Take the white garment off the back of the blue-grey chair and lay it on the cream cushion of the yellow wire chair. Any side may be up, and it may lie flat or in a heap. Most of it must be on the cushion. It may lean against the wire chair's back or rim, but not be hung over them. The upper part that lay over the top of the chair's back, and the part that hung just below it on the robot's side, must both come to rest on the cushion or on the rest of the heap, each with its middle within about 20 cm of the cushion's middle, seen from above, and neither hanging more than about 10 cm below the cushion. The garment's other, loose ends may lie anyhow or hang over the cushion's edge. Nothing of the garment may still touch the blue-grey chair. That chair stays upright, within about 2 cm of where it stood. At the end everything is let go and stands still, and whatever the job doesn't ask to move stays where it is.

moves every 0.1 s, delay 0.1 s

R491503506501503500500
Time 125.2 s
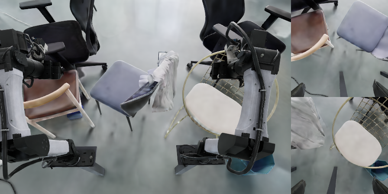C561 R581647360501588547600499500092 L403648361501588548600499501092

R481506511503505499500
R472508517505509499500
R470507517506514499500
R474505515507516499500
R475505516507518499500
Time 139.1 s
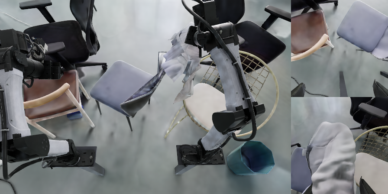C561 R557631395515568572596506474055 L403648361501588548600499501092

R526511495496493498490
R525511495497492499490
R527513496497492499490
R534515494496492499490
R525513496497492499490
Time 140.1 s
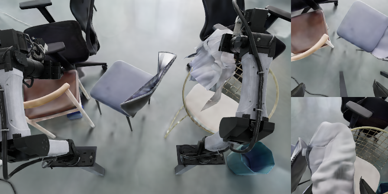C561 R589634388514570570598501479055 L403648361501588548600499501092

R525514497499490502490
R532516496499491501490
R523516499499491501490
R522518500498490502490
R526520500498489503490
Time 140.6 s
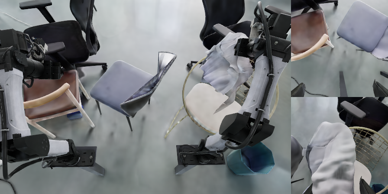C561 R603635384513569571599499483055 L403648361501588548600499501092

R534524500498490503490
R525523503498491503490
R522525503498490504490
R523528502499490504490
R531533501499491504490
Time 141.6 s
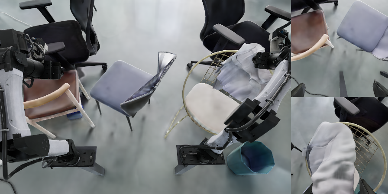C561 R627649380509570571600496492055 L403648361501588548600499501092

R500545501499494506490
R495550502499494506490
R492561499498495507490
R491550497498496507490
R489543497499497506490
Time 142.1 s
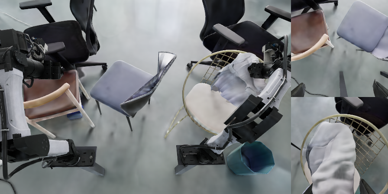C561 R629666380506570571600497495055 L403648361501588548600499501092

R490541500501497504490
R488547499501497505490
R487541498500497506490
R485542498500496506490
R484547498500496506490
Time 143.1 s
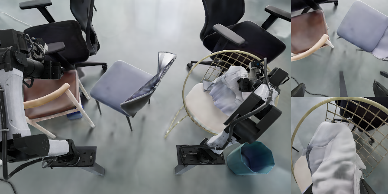C561 R629691380509567574600492495055 L403648361501588548600499501092

R478559496495496510490
R477560495495497511490
R478563495496497510490
R477570493494497511490
R474573491493497511490
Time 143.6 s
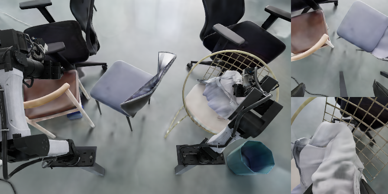C561 R628706382508566575600492496055 L403648361501588548600499501092

R476567493495498509490
R477556491495498510490
R475562487492499511490
R476557487493499510490
R477556488494499509490
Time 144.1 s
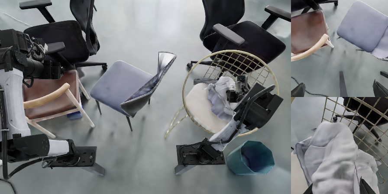C561 R627720383507566575600492498055 L403648361501588548600499501092

R477546487494499510490
R477542487494499510490
R479538488495499509490
R479538489495499508490
R478537488494499508490
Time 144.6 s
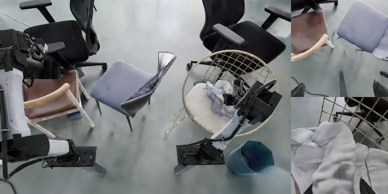C561 R626729383506566575600493497055 L403648361501588548600499501092

R477535488494498509490
R477534487495498509490
R477534487495498508490
R477534487495498508490
R476533487494498508490
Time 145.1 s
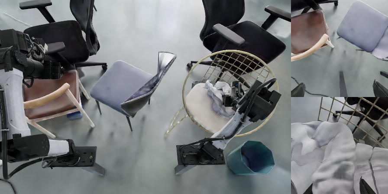C561 R626733383507566574600494496055 L403648361501588548600499501092

R476530487494497508490
R476530487494497508490
R476529487494497508490
R476529487494497508490
R476529486494497507490
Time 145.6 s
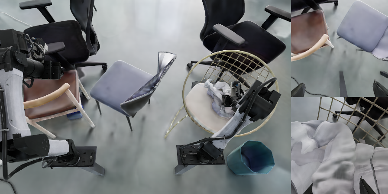C561 R626734383507566575600494495055 L403648361501588548600499501092

R476529486494497507490
R478527487494497507490
R483523487493498505490
R484522488493498505490
R484522488494498505490
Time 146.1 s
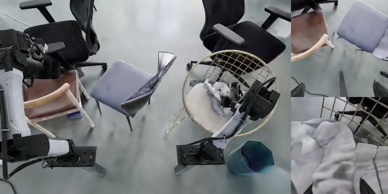C561 R624735383505566575600497496055 L403648361501588548600499501092

R484522488494498505530
R484522488493498505530
R484522488494498505524
R486521487494498504500
R487521487493499504500
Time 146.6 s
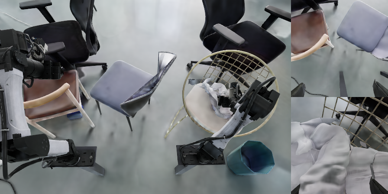C561 R624736383504566575600498497084 L403648361501588548600499501092

R488521487493499504500
R490509488493499503500
R492498490493499503500
R497476494495499502500
R506455499
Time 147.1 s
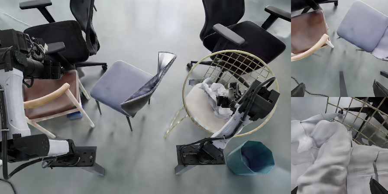C561 R621736381499570572600503498084 L403648361501588548600499501092

R514435502502500496500
R522421505506501493500
R519420496507501493500
R517425486506501494500
R513434482506501495500
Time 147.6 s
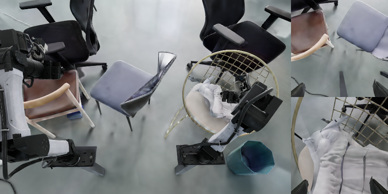C561 R620716377497574567600505499084 L403648361501588548600499501092

R511439485507500496500
R509451490507499496500
R508460493506499496500
R506471497506499497500
R506478500506499498500
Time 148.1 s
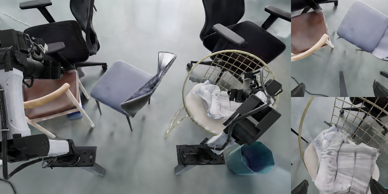C561 R622701371499573568600503499084 L403648361501588548600499501092

R506481502505500498500
R506482502505500498500
R506483502505500498500
R506483502505500498500
R504485502504500499500
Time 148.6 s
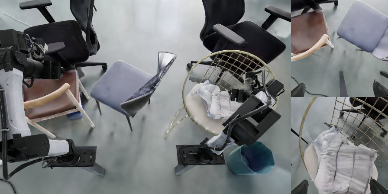C561 R623699370499572569600502499084 L403648361501588548600499501092

R502490501
R501496500
hold
hold
hold
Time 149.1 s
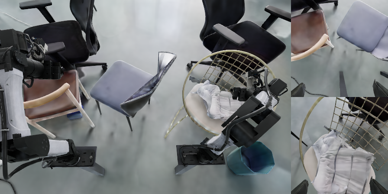C561 R624696371499570572600501500084 L403648361501588548600499501092

hold
hold
hold
hold
hold
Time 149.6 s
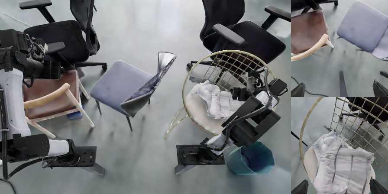C561 R624696371499570571600501500084 L403648361501588548600499501092

hold
hold
hold
hold
hold
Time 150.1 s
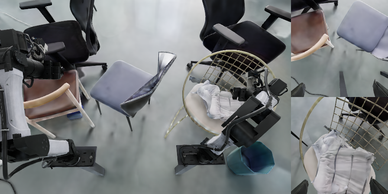C561 R624696371499570571600501500084 L403648361501588548600499501092

done
